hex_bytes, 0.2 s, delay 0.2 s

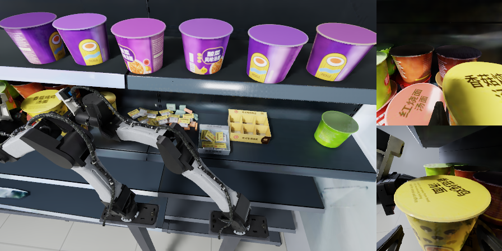R -474 480 560, -96 -2 27, 27 0 96, 93. L -604 470 565, -2 0 100, 100 0 2, 0. Camera 657, 0 70 71, 100 0 0

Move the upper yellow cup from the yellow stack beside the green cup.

7FE80E8017FB7F68010007FF7F97FB7FF8057FDFFF
